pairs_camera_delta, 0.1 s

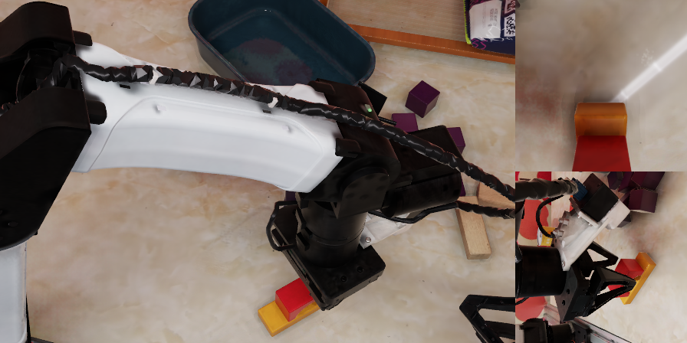R 189 125 557, -59 -31 75, 49 60 63, 44. L 63 112 700, -1 55 84, 52 72 -46, 47. Camera 699, 0 -54 -84

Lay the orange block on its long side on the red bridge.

R: position x=+0 y=+0 z=+0 rotation rx=+0.0 ry=+0.0 rz=+0.0 grip=-1 | L: position x=-8 y=-37 z=-34 rotation rx=+0.2 ry=+4.5 rz=+4.1 grip=+1
